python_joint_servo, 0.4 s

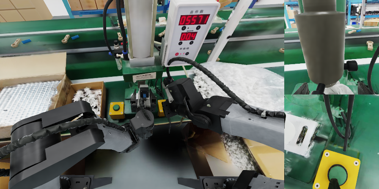R joints 40 85 49 -16 11 14, 311 -93 91, 59 24 -77, 37 -93 0, 0. L joints -58 120 47 73 -60 2, 353 14 124, 100 3 0, 3 -100 -3, 63. Camera 47 11 545, 57 1 -82, 1 -100 -1
right.servo_j([0.690, 1.483, 0.851, -0.276, 0.190, 0.250])
right.gripper.move(0.000)
left.servo_j([-1.017, 2.090, 0.813, 1.277, -1.054, 0.032])
left.gripper.move(0.063)

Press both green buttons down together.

left.servo_j([-1.109, 2.009, 0.711, 1.188, -1.150, -0.042])
